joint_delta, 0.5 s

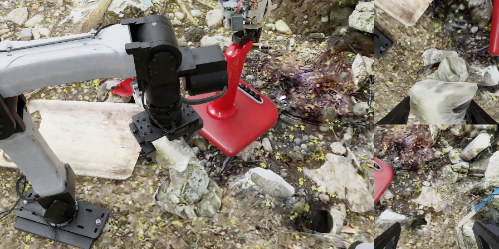R joints -12 76 97 -83 -7 -12, 278 -343 293, 48 2 -88, 1 -100 -1, 95. L joints -61 85 86 -90 1 -109, 115 82 195, -1 -3 -100, 73 -68 1, 71. Camera -262 -64 779, 59 17 -79, 28 -96 0

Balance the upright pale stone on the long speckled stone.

L472541537499518505494
